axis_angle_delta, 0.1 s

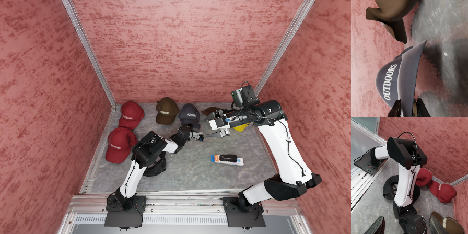R 201 -56 428, -8 89 -45, 84 30 46, 48. L 460 -53 85, 86 -41 -31, -29 11 -95, 16. Camera -117 60 890, 63 -1 -77, 1 -100 1

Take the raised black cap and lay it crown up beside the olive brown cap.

right position: 0.0 0.0 0.0; gripper: 4.8
left position: -1.2 0.2 -3.8; rotation: 0.44 0.90 -0.01 7.2; gripper: 3.3
